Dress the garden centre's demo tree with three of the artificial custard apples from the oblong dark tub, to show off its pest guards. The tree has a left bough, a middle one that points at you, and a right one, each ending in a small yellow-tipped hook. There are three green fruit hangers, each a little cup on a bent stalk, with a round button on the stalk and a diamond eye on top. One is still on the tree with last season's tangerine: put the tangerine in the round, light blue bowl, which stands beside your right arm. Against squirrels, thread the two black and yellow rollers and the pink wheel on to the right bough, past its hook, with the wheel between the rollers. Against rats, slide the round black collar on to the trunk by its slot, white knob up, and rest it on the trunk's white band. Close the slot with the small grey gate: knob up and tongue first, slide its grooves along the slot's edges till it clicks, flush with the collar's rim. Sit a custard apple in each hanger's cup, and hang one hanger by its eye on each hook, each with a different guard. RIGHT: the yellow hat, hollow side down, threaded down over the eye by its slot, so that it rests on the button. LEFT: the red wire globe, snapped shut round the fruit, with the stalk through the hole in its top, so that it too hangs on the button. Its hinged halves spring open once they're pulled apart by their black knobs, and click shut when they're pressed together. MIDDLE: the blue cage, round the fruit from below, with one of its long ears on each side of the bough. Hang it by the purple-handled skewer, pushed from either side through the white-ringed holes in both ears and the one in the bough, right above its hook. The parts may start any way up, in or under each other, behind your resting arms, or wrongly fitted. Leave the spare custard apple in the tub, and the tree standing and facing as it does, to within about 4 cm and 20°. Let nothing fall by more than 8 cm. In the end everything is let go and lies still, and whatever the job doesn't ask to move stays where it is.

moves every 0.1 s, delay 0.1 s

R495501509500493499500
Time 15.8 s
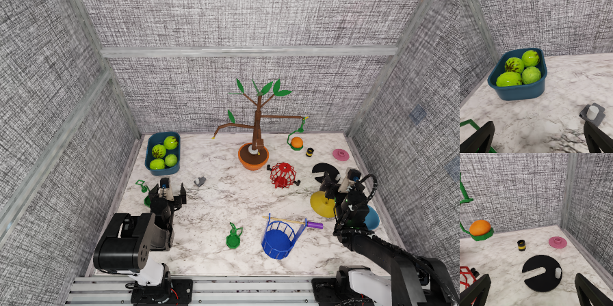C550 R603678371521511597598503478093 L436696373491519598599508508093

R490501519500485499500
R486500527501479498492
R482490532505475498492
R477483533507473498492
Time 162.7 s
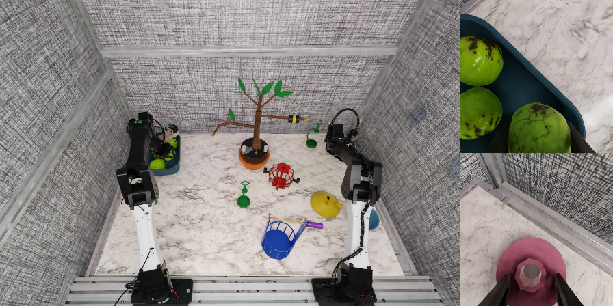C550 R641717428560570539559495419049 L428701418527591531578498438051

R502491508502473502500 L498499505
R501491508502473502500 L498499505
R501492508502473502500 L499499505
R500494507503479501500 L499499505
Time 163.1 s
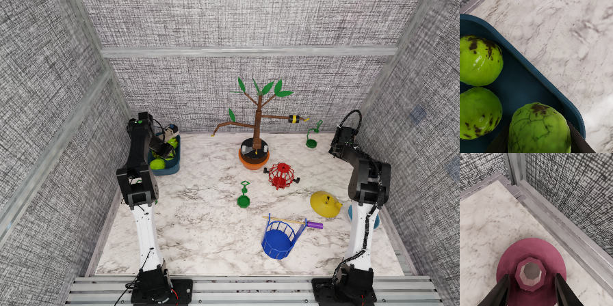C550 R642717430547572552577496436049 L428701418527591531578498438051

R499496505503485501500 L499499505
R498496503502490501500 L499499505
R498496502502493501500 L498499505
R498496501502495502500 L498499505
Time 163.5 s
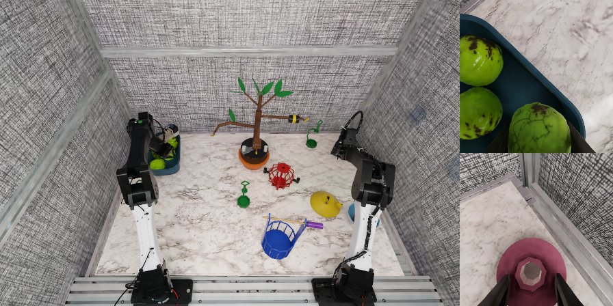C550 R642717431543571556582496443049 L428701418527591531578498438051

R498496500502496502500 L498499505
R498496500502496502500 L499499505
R498496500501496502500 L499500505
R498496499501496502500 L499500504
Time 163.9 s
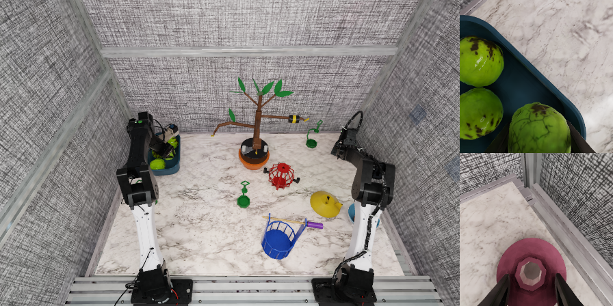C550 R642717431543570557582495444049 L428701418527591531578498438051

R498496499501496502500 L499500504
R498496499501496502500 L499500504
R498496499501497503500 L499500504
R498496499501497503500 L499500503
R498496499501497503500 L498500503
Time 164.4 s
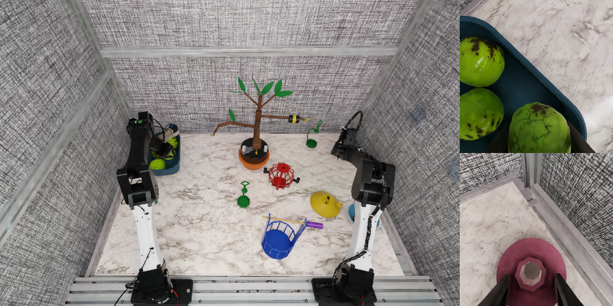C550 R642717431543570557583495444049 L428701418527591531578498438051

R498496499502497503500 L498500503
R498496499501497503500 L499500503
R498496499501497503500 L499500503
R498496499501497503500 L499500503
R498496499501497503500 L499500503
R498496499501497503500 L499500503
R498496499501497502500 L499500503
R498496499 L499500503
R498496500 L499500503
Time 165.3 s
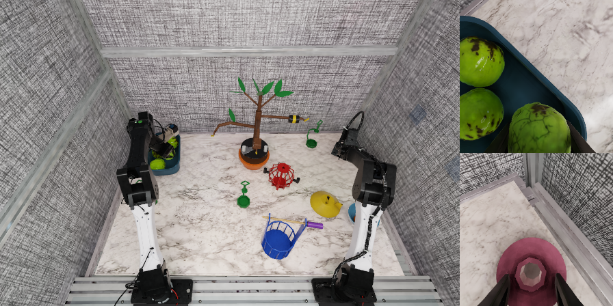C550 R642717431540571558584498445049 L428701418527591531578498438051

R499496500 L499500503
R499496500 L499500503
R499496500 L499500503
R499496500 L499500503
R497492497 L504487498503499500500
R496488495 L509473493504498499500
R496487495 L510469490504498499500
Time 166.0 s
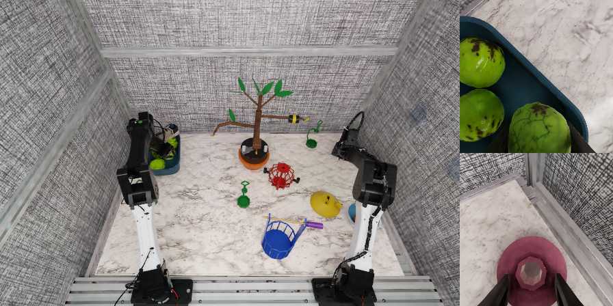C550 R641717430539572558584498446049 L428703417527591530578497438051

R498484496 L518456486509497498500
R499481497 L525449482513496498500
R499477497503501498500 L531449477515495496500
R500476500504501498500 L523455490515495497500
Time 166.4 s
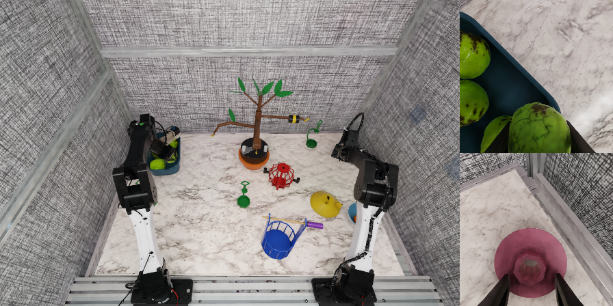C550 R640718426537575555585497447049 L434696409528590533580497440051

R500470502506500497500 L523460493516495496500
R500465503507498497500 L524467490515494495500
R500463502507497497500 L530470478513494494500
R501464505508497497500 L525468486513495495500
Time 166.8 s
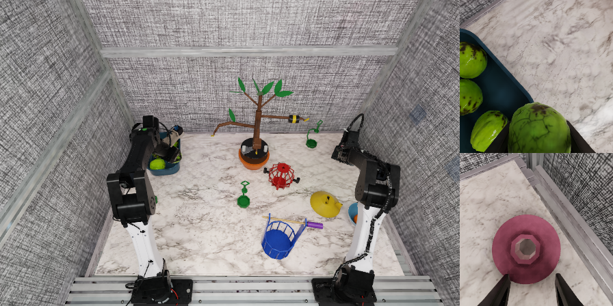C550 R639717424535576555586497449049 L441691403528587541582500443051

R503466507508494497500 L525463489516495495500
R505470506507491497500 L525467487516493494500
R507471506507489496500 L529472477515493494500
R509470507508492496500 L523473485513494495500
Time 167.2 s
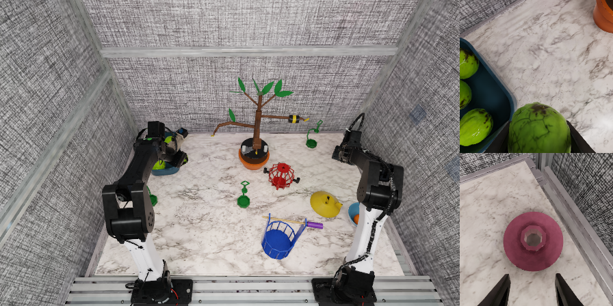C550 R638716422530577557590498456049 L450686396530581550584502446051

R509467509509490496500 L523473487515494495500
R507465511510488496500 L523476486516492495500
R507465511510487496500 L527482477516491494500
R507466511510490496500 L522479485514493495500
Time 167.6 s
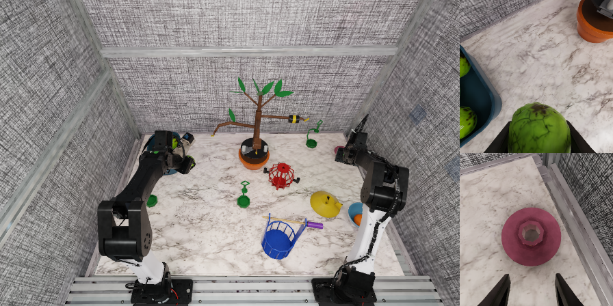C550 R639715421523577559594499466049 L459684388531576557586503450051

R507467511510489496500 L521477488516492494500
R506467510510488496500 L521481488517491494500
R507467509510486496500 L525488478516490494500
R507467510510490495500 L521485485514492494500
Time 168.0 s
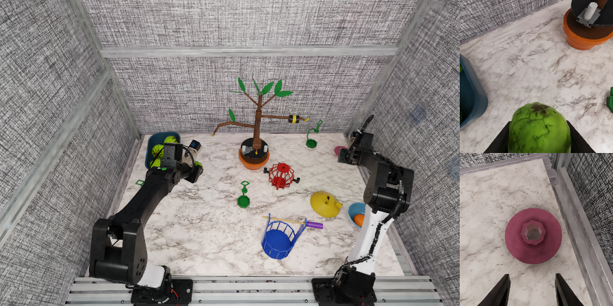C550 R639714420515577562597500476049 L468684380531569565588504453051

R507467510510489495500 L519483489516491493500
R505468509509488496500 L518486488517490493500
R505468508509486496500 L522493480517489493500
R507469508508490496500 L518489486515491493500
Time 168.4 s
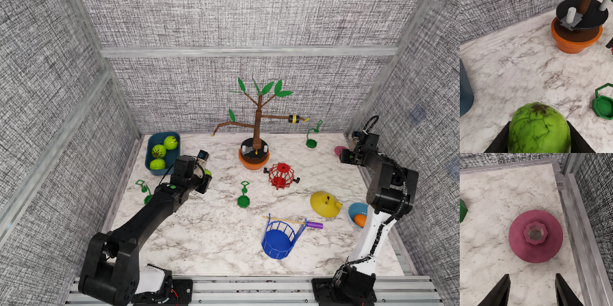C550 R640713420509576564599501486049 L475685374531563571590505456051

R507472512508492496500 L515488490516490492500
R505474517509494496500 L515489490517488491500
R505476522509495496500 L519496483517488491500
R506480520508496496500 L515491488515491491500
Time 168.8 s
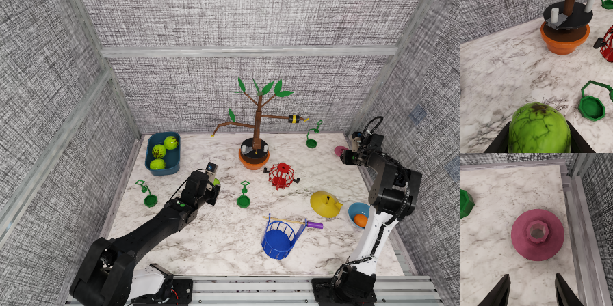C550 R640711420503575566600501494049 L485690365530556577591506459051

R507487520507498496500 L511490491516489490500
R507498520505499497500 L512492491517487489500
R507504521504500498500 L518500484517488489500
R506503519504500498500 L513499489513490490500
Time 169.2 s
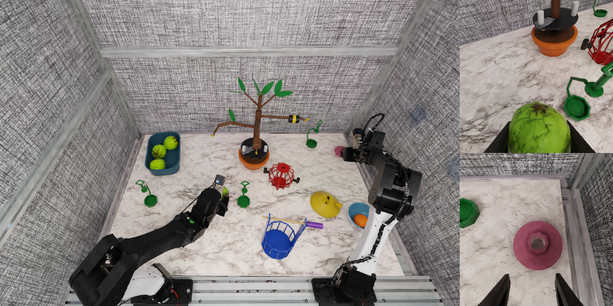C550 R641710423503573568600500496049 L493694358530547583593507463051

R505498515504500498500 L508499492514488489500
R506493513505500498500 L510498491515487488500
R506491513505500497500 L515506484515488488500
R506491513505500497500 L510501488512490489500
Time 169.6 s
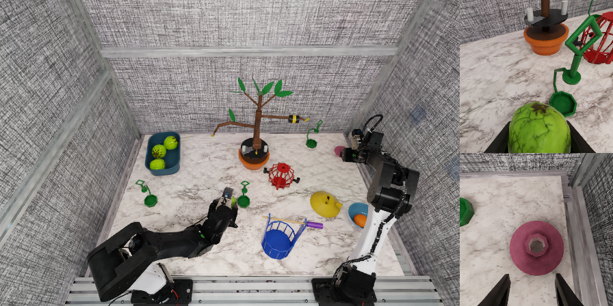C550 R641712424502574567600500496049 L500702353528540587594508467051

R505492513505500497500 L506497492513489487500
R506492513505501497500 L506494493513488486500
R506492513505501497500 L506500491512489488500
R506492513505501497500 L505501489510491489500
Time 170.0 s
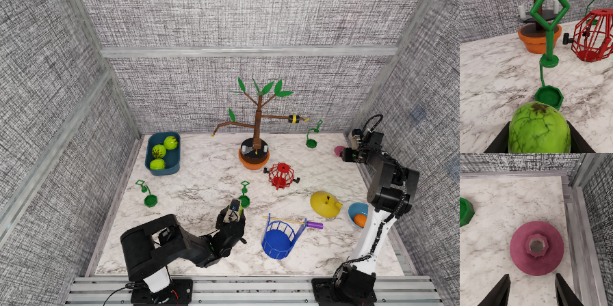C550 R641712424502574567600500497049 L505706349525533591595507471051

R506492512505501497500 L501495494509491489500
R506492512505501497500 L498489497508492489500
R506492511505501498500 L499489502507493490500
R506493511505501498500 L501490506506494491500
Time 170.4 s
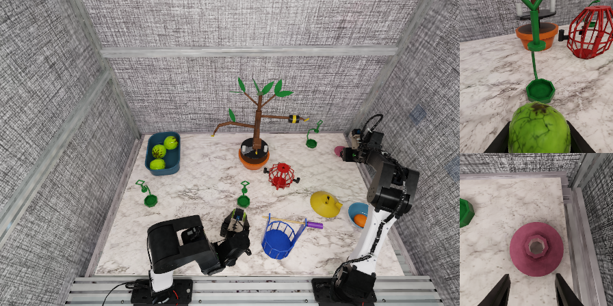C550 R641712424502574568600500497049 L507709346523527594597505475051

R506493511505501498500 L502493507505494492500
R506493511505501498500 L503493507505495493500
R505493511505501498500 L502492507505495493500
R505493511504501498500 L502493507505496494500
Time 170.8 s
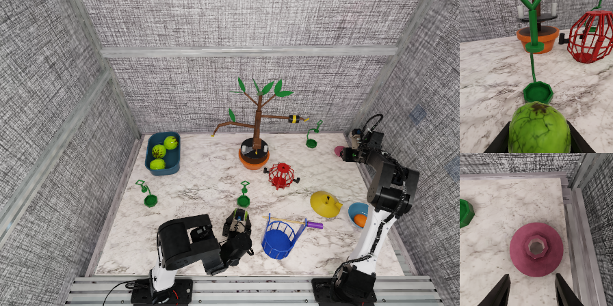C550 R641711424503573568600500497049 L509711348522524595597503477051

R504494509504500498500 L501493506504496494500
R504495507503501498500 L499491504504497495500
R503496506503501498500 L497490502504497496500
R503497506 L496490502503497497500
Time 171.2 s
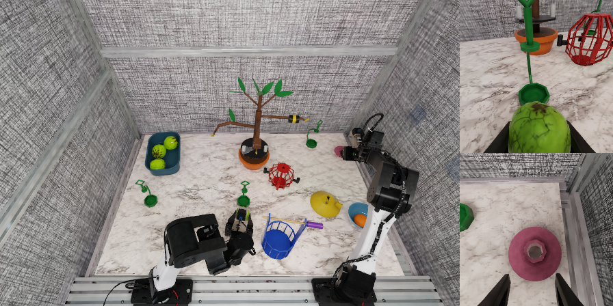C550 R642711425503572569600499497049 L511711348522522595597500477051

R503497505 L495492502503497498500
R503497505 L495493502502497498500
R503497505 L496493501502497498500
R503498504 L496493501502497498500
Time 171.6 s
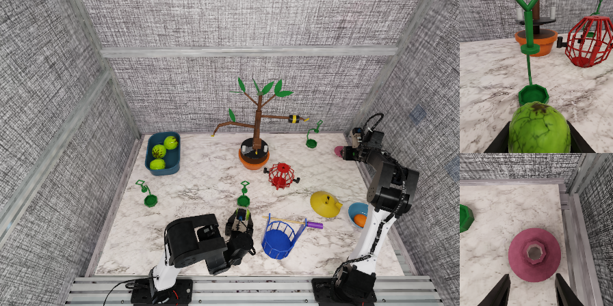C550 R642710426503572570600499497049 L511711348522522595597500477051

R503498504 L495493501502497498500
R503498504 L495493502502497498500
R503498504 L495493502502497498500
R503498504 L495493501502497498500
R503498504 L495493501502497498500
R503498504 L495493501502497498500
R502499503 L495493501502497498500
R501500502 L495493501502497498500
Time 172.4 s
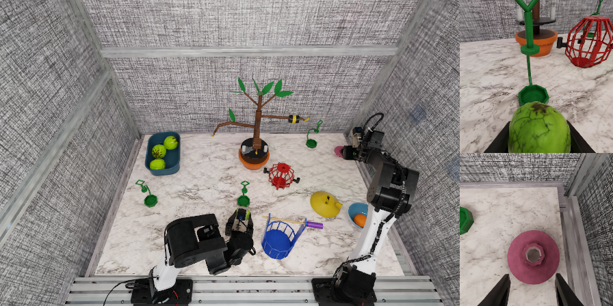C550 R642710426504571571600498496049 L511711348522522595597500478051

L496494501502497498500
L496494501502498498500
L496494501502498498500
L497494501502498498500
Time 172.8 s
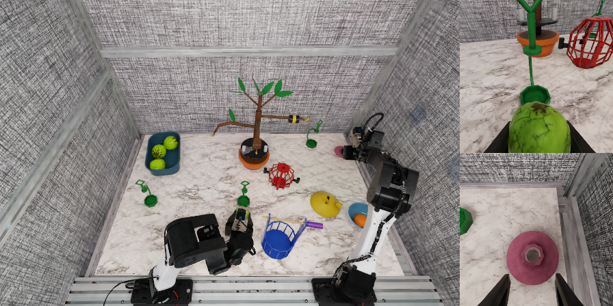C550 R642710426504571571600498496049 L511710349521521595598500478051

L497494501
L497495501
L497495501
L497495501
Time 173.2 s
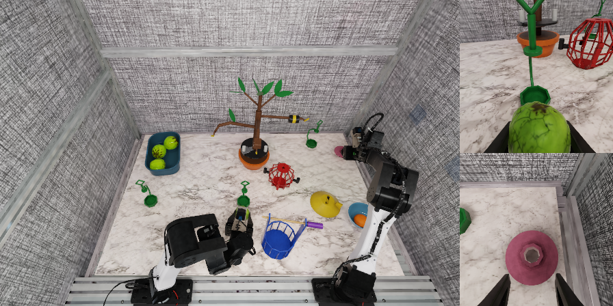C550 R643710426505571570600498496049 L511710349521521595598500479051

R500498501 L497495501
R500498501 L497495501
L497495501
L497495501
L497496500
L497497500
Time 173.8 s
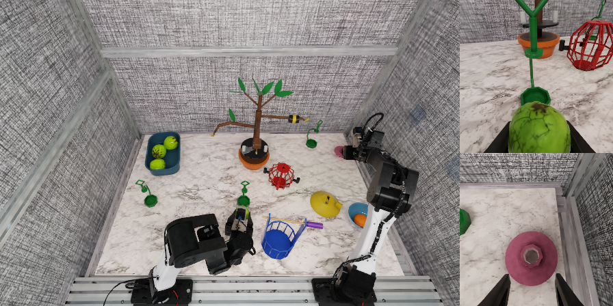C550 R643710427505571571600497495049 L511709349520520596598499480051

L498498499
L498499499
L498499499
L498499500
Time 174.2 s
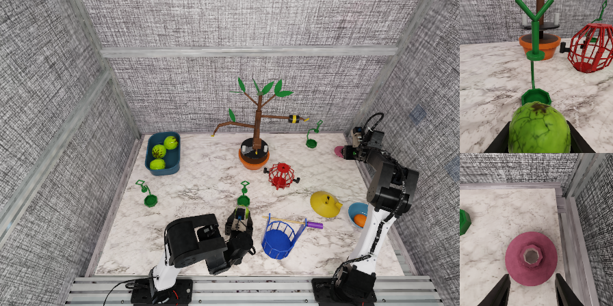C550 R643710427505570571600497495049 L510709349520519596598499480051

L498500500
hold
hold
hold
hold
hold
hold
hold
hold
hold
L500499499
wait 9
R498502502500506501500 L501498508
R498503504500512501500 L502499515
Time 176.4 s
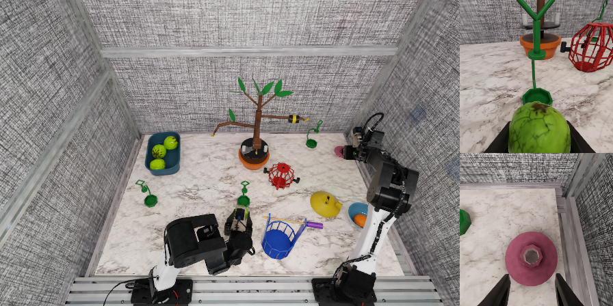C550 R643710427505570571600498495049 L510709349520520596598499480051

R498504506500518501500 L505499521
R500505506500522500500 L510498525
R504506505500524499500 L513500525500503500500
R508506504500526499500 L513504524500504501500
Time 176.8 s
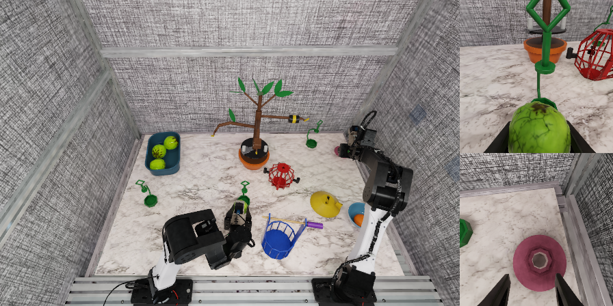C550 R639711429514571569598499481049 L510706356517518597599497483051

R510505505501527499500 L512508523499504503500
R510502505502527499500 L512509522499504503500
R510500502502521499500 L512507515499504502500
R511502500501516499500 L511508514499504502500
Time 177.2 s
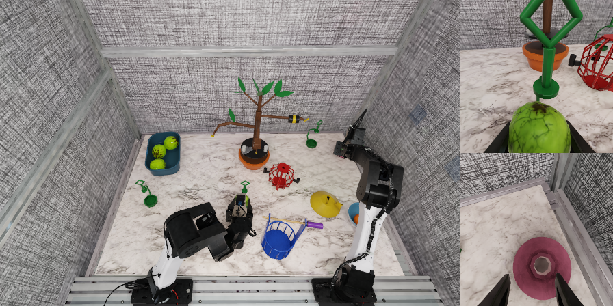C550 R638712431526571565593499463049 L511706362517518597599498483051

R513504498500512499500 L510509513498504502500
R513505499499510498500 L509509514498503502500
R510505498499508498500 L508509512498503502500
R509506499499507498500 L508511507498503503500
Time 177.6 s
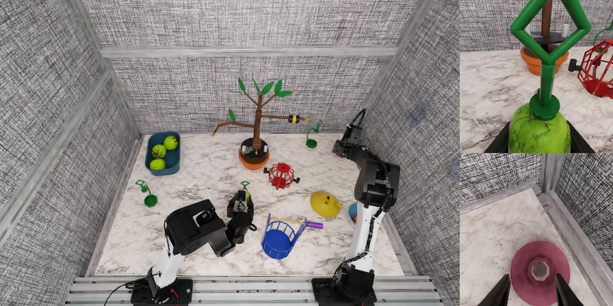C550 R640713432532570563589500455049 L512705366518517597598497482051

R508507500499506499500 L507513504498503503500
R507506500499505499500 L506512503498503503500
R507507500499505499500 L506511503498503503500
R507507500498505498500 L506509503498502502500
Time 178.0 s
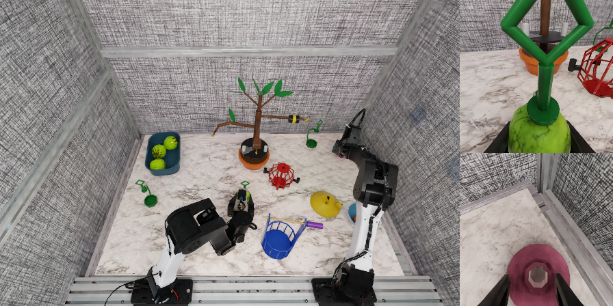C550 R641714433534570562588500452049 L512706367519517597598498482051

R507506500499505498500 L505509503498502502500
R506504499499504498500 L505509503498502502500
R504503497499504499500 L505509503498502502500
R504502497499503499500 L505509503498502502500
